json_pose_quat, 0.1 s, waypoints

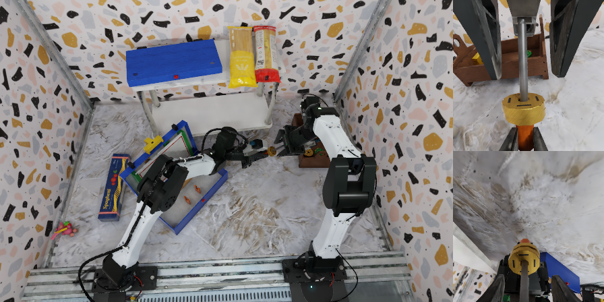R 395 -230 123, 13 49 -86, -97 -10 -21, 47. L 408 -187 71, 9 -96 -27, -98 -4 -19, 15. Camera -121 -12 949, 53 -3 -85, -5 -100 0
{"right": {"position": [0.395, -0.230, 0.123], "rotation": [0.240, -0.732, 0.627, 0.114], "gripper": 0.047}, "left": {"position": [0.408, -0.187, 0.071], "rotation": [0.358, 0.534, -0.592, 0.486], "gripper": 0.015}}

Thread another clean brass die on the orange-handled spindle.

{"right": {"position": [0.385, -0.248, 0.151], "rotation": [0.244, -0.733, 0.626, 0.106]}, "left": {"rotation": [0.360, 0.532, -0.593, 0.486], "gripper": 0.000}}
